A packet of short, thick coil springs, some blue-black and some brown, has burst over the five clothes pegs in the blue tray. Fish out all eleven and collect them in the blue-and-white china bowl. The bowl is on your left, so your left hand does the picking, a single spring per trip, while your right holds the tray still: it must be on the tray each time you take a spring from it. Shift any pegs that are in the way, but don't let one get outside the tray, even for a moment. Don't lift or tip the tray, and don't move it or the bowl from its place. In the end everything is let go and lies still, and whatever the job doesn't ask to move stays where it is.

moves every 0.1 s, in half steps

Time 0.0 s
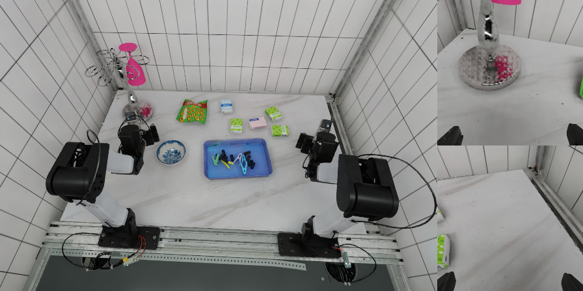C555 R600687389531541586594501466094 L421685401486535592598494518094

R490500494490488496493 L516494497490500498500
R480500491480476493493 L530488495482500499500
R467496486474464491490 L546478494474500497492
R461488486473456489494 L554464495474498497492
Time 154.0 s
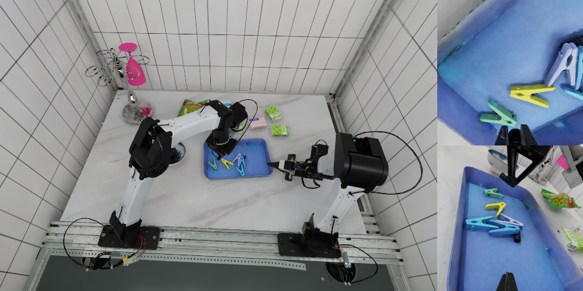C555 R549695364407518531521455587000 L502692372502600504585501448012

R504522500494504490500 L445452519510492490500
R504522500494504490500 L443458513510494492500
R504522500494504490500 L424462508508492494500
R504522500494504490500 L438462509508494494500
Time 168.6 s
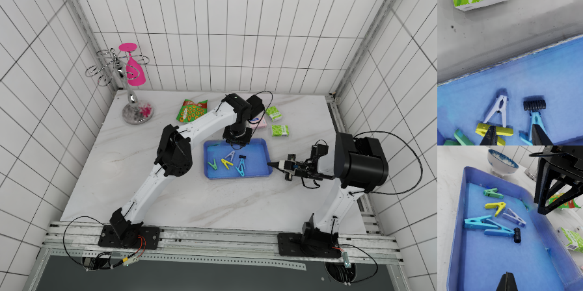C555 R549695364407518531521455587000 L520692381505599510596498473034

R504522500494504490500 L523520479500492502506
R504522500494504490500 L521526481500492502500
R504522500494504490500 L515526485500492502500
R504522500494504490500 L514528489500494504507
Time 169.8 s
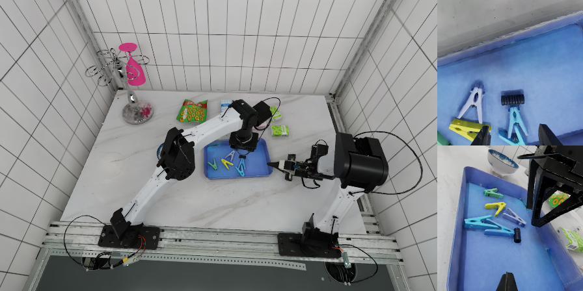C555 R549695364407518531521455587000 L526693377507599511597496476044

R504522500494504490500 L500536500498496508500
R504522500494504490500 L500536500498496508500
R504522500494504490500 L500532500498496506500
R504522500494504490500 L500524498
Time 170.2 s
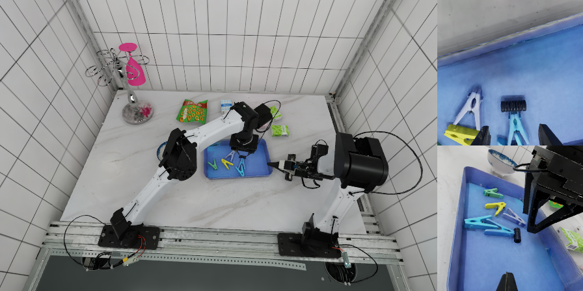C555 R549695364407518531521455587000 L526697377504599510598498478044

R504522500494504490500 L500510500
R504522500494504490500
R504522500494504490500
R504522500494504490500
R504522500494504490500
R504522500494504490500
R504522500494504490500 L500514500502500500500
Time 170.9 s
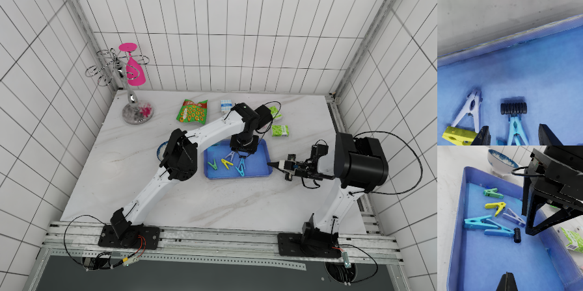C555 R549695364407518531521455587000 L526698377504599510598499479044

R504522500494504490500 L502526500502500498500
R504522500494504490500 L502520500
R504522500494504490500 L510502506506500492500
R504522500494504490500 L517486511508500490500
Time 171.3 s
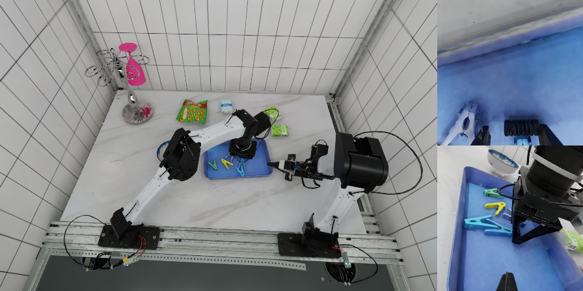C555 R549695364407518531521455587000 L525706376501600509598501479044

R504522500494504490500 L515486511508500490500
R504522500494504490500 L512482509506500492500
R504522500494504490500 L508488510506500492500
R504522500494504490500 L508494510506500494500
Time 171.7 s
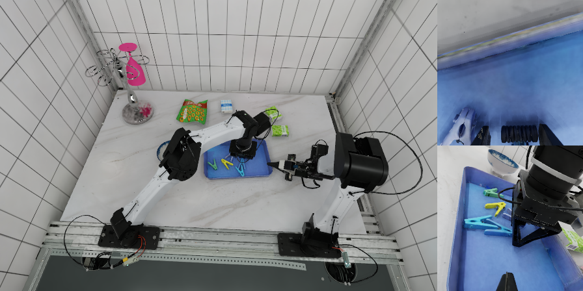C555 R549695364407518531521455587000 L525707376502600509598500479044

R504522500494504490500 L510498510506500494500
R504522500494504490500 L510498510504500494500
R504522500494504490500 L508498510504500494500
R504522500494504490500 L508498508504500494500
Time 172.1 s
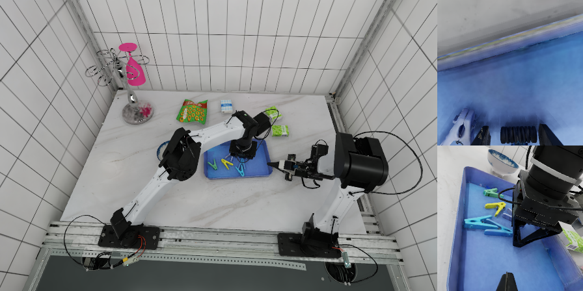C555 R549695364407518531521455587000 L525707376502599510598500479044

R504522500494504490500 L508498508504500494500
R504522500494504490500 L508498508504500494500
R504522500494504490500 L508498508502500494500
R504522500494504490500 L508498508
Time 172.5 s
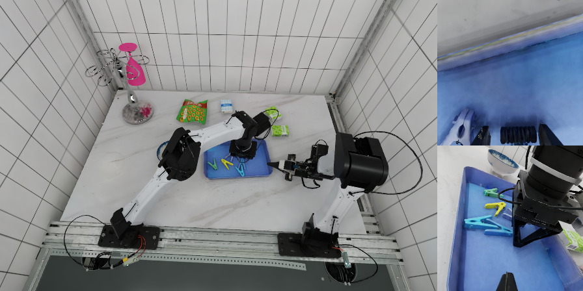C555 R549695364407518531521455587000 L526707377503599511598499479044

R504522500494504490500 L508498506
R504522500494504490500 L504498502
R504522500494504490500
R504522500494504490500
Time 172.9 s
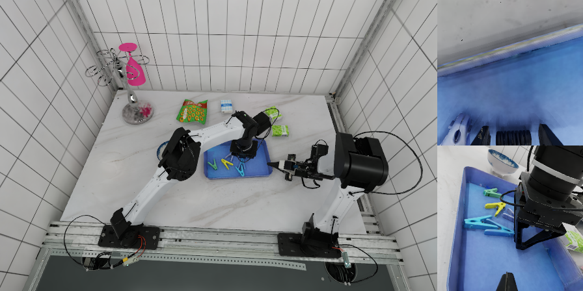C555 R549695364407518531521455587000 L527706378505599512598498479044

R504522500494504490500 L500500496
R504522500494504490500 L500500496
R504522500494504490500 L500498496
R504522500494504490500 L500500496
R504522500494504490500
R504522500494504490500 L500500498500500500495
R504522500494504490500 L500500498500500500495
R504522500494504490500 L500500498500500500495
R504522500494504490500 L500500498498500500495
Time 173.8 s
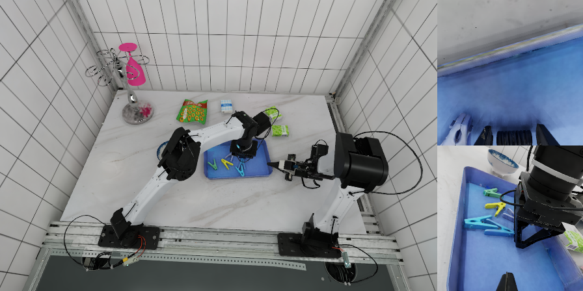C555 R549695364407518531521455587000 L526706378505599513598498479038

R504522500494504490500 L500500498498500500495
R504522500494504490500 L500500498500500500495
R504522500494504490500 L500500498500500502495
R504522500494504490500 L498500500500500502495
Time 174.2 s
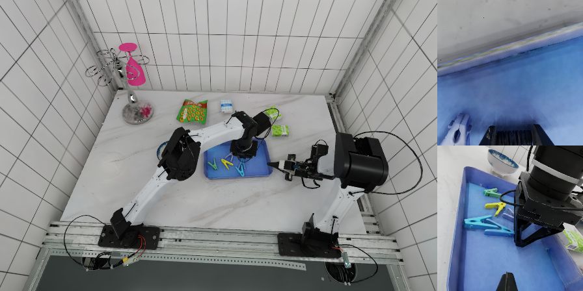C555 R549695364407518531521455587000 L527706377505599512598498479032

R504522500494504490500 L498498500500500502495
R504522500494504490500 L498500500500500502495
R504522500494504490500 L498498500500500502495
R504522500494504490500 L498498502500500500495
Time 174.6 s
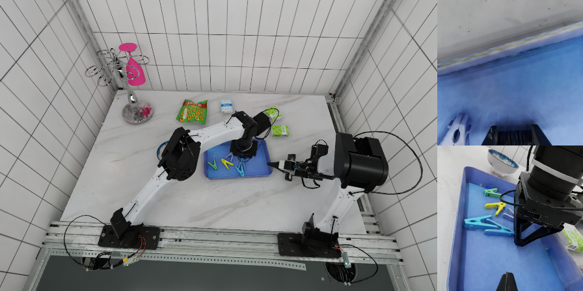C555 R549695364407518531521455587000 L527706377505599512598497479029

R504522500494504490500 L500498502500500500495
R504522500494504490500 L500484500500500500508
R504522500494504490500 L500470496
R504522500494504490500 L488444499
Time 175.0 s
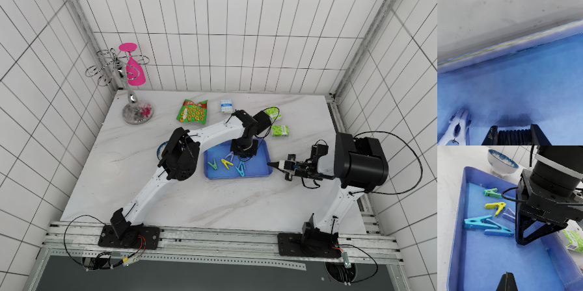C555 R549695364407518531521455587000 L527704377506599512598497478029

R504522500494504490500 L476422499500502502500
R504522500494504490500 L440410499
R504522500494504490500 L412398498
R504522500494504490500 L390410503502502500500
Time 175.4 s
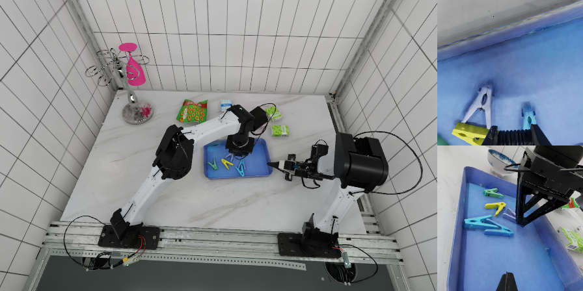C555 R549695364407518531521455587000 L519697375503600508597499477029

R504522500494504490500 L390422511
R504522500494504490500 L402446513506504496500
R504522500494504490500 L410466508504506498500
R504522500494504490500 L416472508504506498500
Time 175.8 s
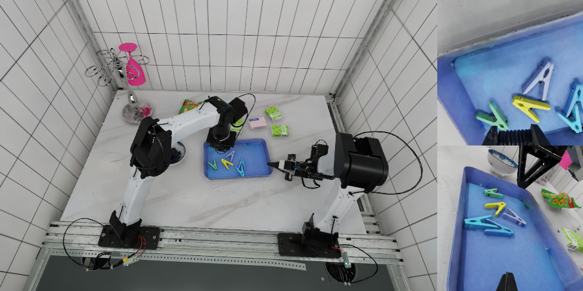C555 R549695364407518531521455587000 L502691376502600507598500478029

R504522500494504490500 L414470508506506496500
R504522500494504490500 L412464508508506496500
R504522500494504490500 L410462508508506496500
R504522500494504490500 L412462508510506496500
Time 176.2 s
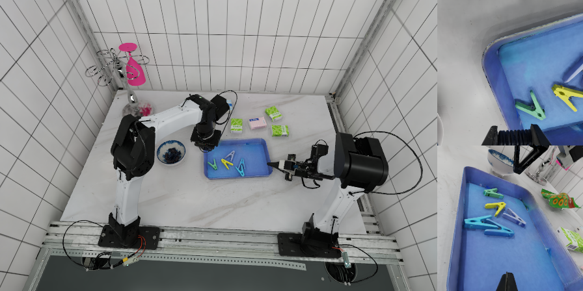C555 R549695364407518531521455587000 L488689376502600506597500478029

R504522500494504490500 L410468510508506496500
R504522500494504490500 L408474510506506498500
R504522500494504490500 L410476512506508498500
R504522500494504490500 L408480512506508498500
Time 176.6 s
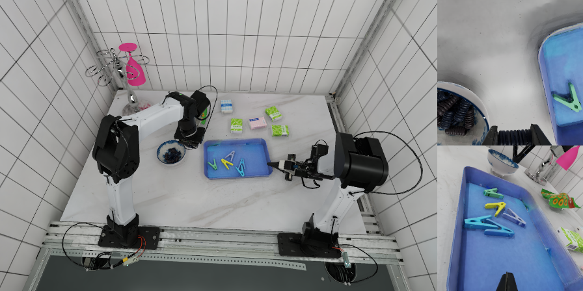C555 R549695364407518531521455587000 L473687378502600506597499478029

R504522500494504490500 L411482514506508498500
R504522500494504490500 L411482516506508498500
R504522500494504490500 L440484511506508498500
R504522500494504490500 L452500508506510500500
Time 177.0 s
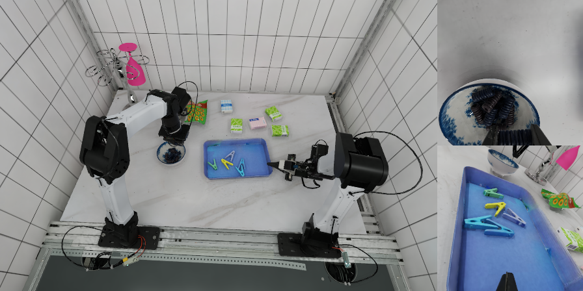C555 R549695364407518531521455587000 L460687381502600506597500477029

R504522500494504490500 L462512506506510500500
R504522500494504490500 L460518504506508498500
R504522500494504490500 L460514508506504498500
R504522500494504490500 L468502510508504498500
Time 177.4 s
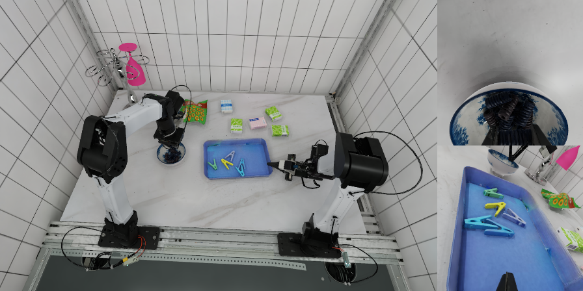C555 R549695364407518531521455587000 L455691380501600504597500475029

R504522500494504490500 L484500509508504498500
R504522500494504490500 L492504504508504498500
R504522500494504490500 L494508502506502498500
R504522500494504490500 L492510500
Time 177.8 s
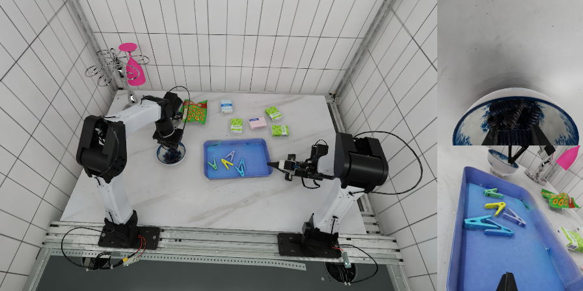C555 R549695364407518531521455587000 L454693381502600506596500473029

R504522500494504490500 L492508502
R504522500494504490500 L492512502
R504522500494504490500 L492510502504502500500
R504522500494504490500 L492506500
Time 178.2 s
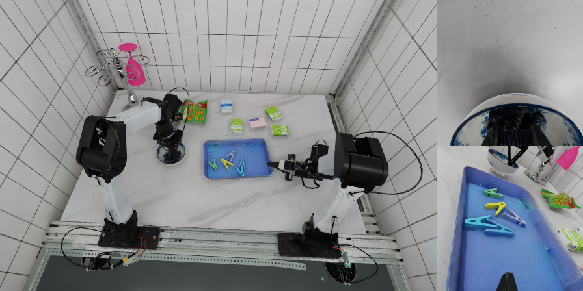C555 R549695364407518531521455587000 L454695382502600507596499473029

R504522500494504490500 L492504500
R504522500494504490500 L492502498
R504522500494504490500 L490502496
R504522500494504490500 L490502496
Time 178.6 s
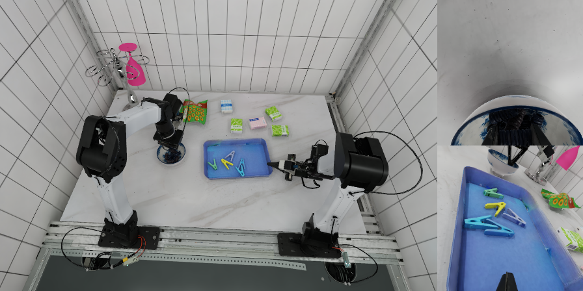C555 R549695364407518531521455587000 L454695382503600507596500472029

R504522500494504490500 L490502496
R504522500494504490500 L492498498
R504522500494504490500 L496496500
R504522500494504490500 L500494500
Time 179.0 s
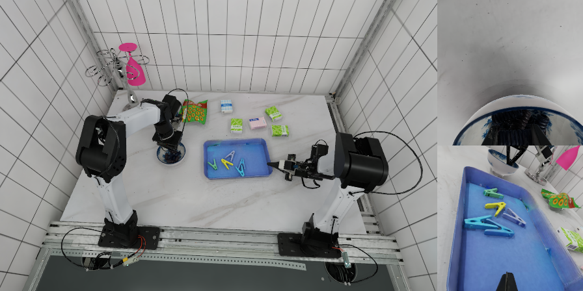C555 R549695364407518531521455587000 L453696381502600507596500472029

R504522500494504490500 L500492500
R504522500494504490500 L500492500
R504522500494504490500 L500492500
R504522500494504490500 L500496500
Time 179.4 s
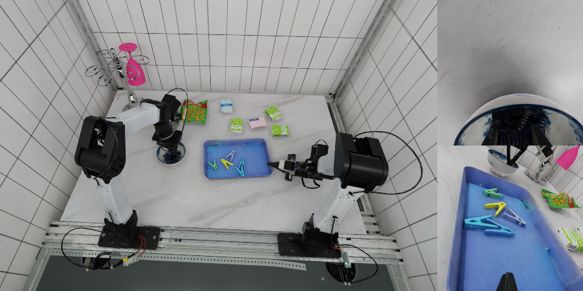C555 R549695364407518531521455587000 L453696382503600508596500472029

R504522500494504490500
R504522500494504490500
R504522500494504490500
R504508500494504490500 L500498500500500500514
R504494500494504490500 L500494500500500500512
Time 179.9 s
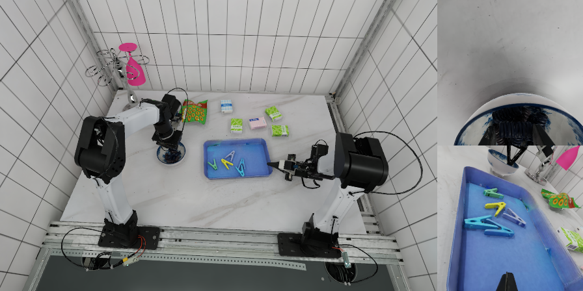C555 R549695364407518531520455587000 L453695382503600508596500472037

R504472500494504490500 L500468500504494500507
R502450500496502492500 L500440502510488500500
R502436500488510497500 L488416499514486499500
R502422502484518503500 L478402499516482499500
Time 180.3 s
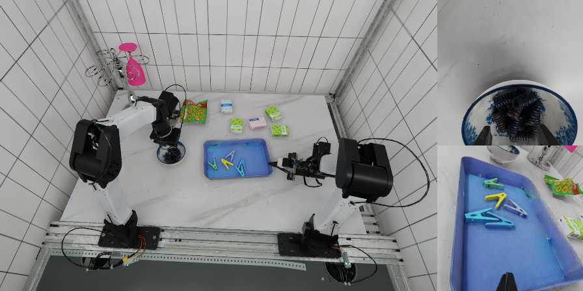C555 R550693364411530535522460589000 L452688381504599512597499475041

R500426502486518507500 L476418499512484499500
R508430498480522511527 L451442490510484502518
R516436497479522513527 L433464483508484502518
R518436493481522513518 L429476477506484504510
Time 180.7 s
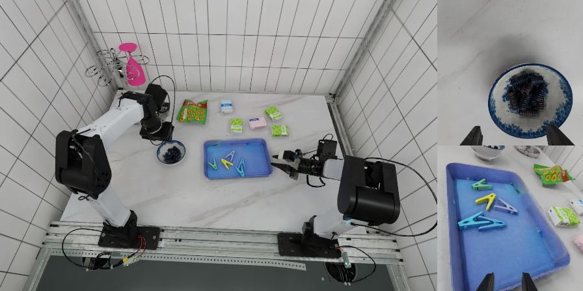C555 R553687364417536543533469589026 L445678379504598518599499483058

R522442491483522515534 L435484475506488504518
R520452489485520515534 L447492480506492504518
R517460487487518517518 L455498484506494502511
R512460489493514514500 L462498492506494502500
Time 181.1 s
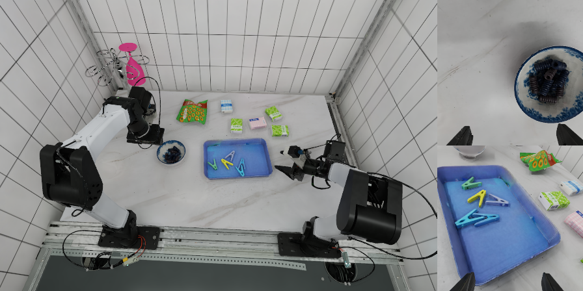C555 R558685362423540550546480587060 L436676374503598521599500489076

R504460492499508514500 L474498501506496502500
R502458496501508514534 L482498505508498500518
R502460496501508514534 L484500503508498500518
R504458496501510514518 L482498501508496500510
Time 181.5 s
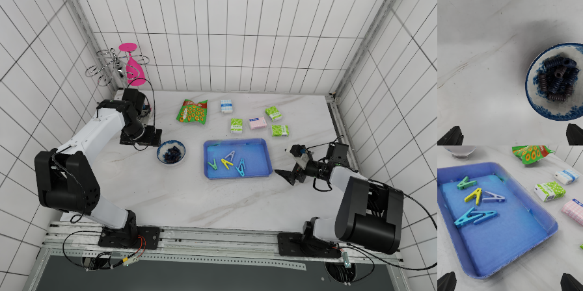C555 R560685361426542553553486584093 L433676373502597523600500492093

R504458498503510514500 L482496503508496500500
R502458498503510514500 L484496505508496500500
R500458500505508514500 L486498505508496500500
R498458502509504512500 L492500506506498500500
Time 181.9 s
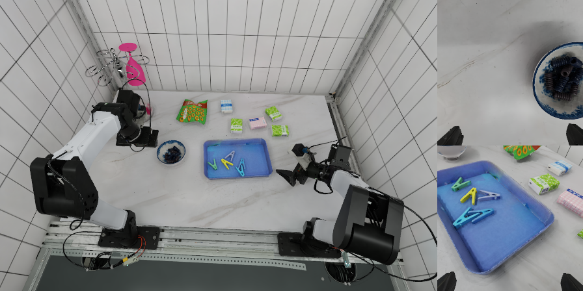C555 R561685360430543557560492580093 L430675372501597526600500494093

R496458504512500509500 L496500508
R494458504514496509500 L498500510
R492458504516494507500 L498500510
R492458504518494507500 L498502508
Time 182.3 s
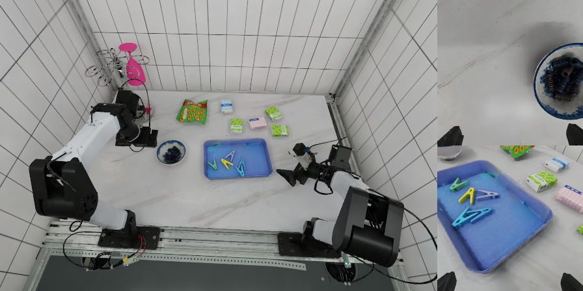C555 R562685360431544558562494579093 L430675372501596527600500494093

R490456504518494507500 L498502508
R490460504516492507500 L500502508
R490470502512492507500 L500502506
R490480500508492508500
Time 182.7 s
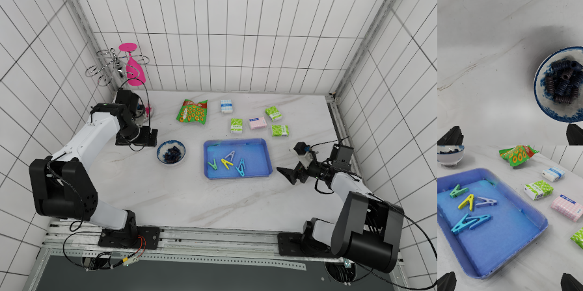C555 R561681361430540559561490579093 L430675373501596528600500494093

R494484500506494506500
R496490500504496504500
R498494502
R500496502
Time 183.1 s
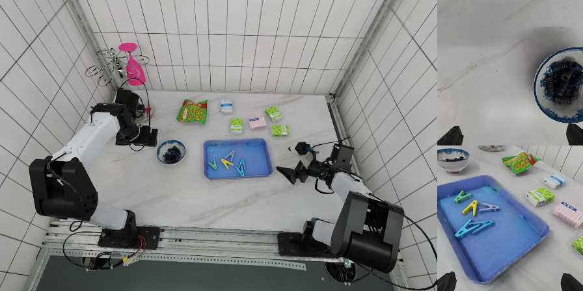C555 R561679360428537558559490580093 L430675373501596529600500494093

hold
hold
hold
hold
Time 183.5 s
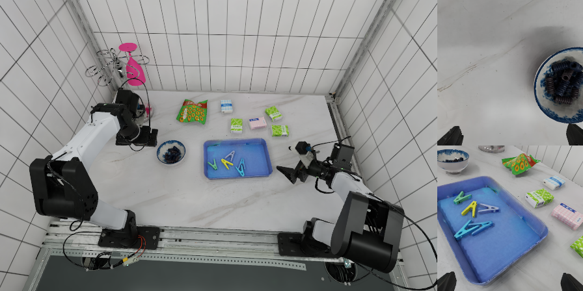C555 R561679361428536559559489580093 L430675373501596528600500494093

hold
hold
hold
hold
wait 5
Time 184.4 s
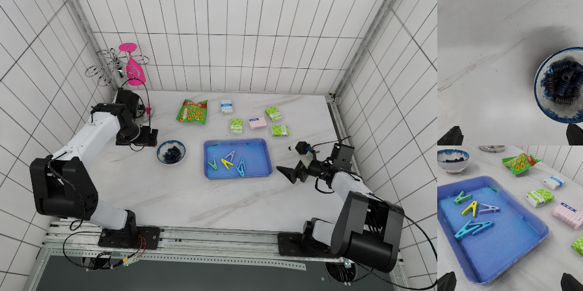C555 R561679361428537558559490580093 L430675373501596528600500494093

hold
hold
hold
hold
